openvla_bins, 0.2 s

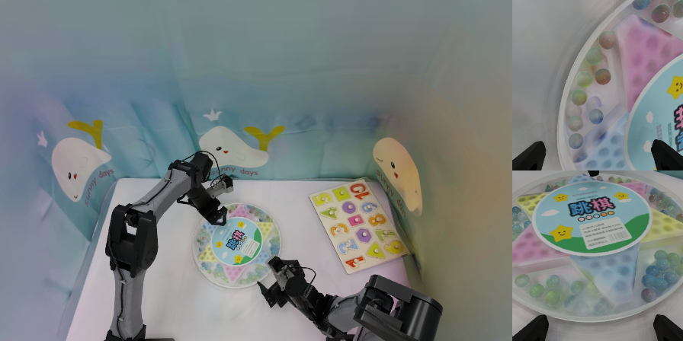R 48 313 950, -55 -23 80, 75 -56 36, 92. L -139 149 1048, 32 61 73, 66 42 -63, 92. Camera 984, -2 -57 -82

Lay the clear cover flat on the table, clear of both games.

126 130 127 127 125 123 255 135 135 121 119 135 127 255
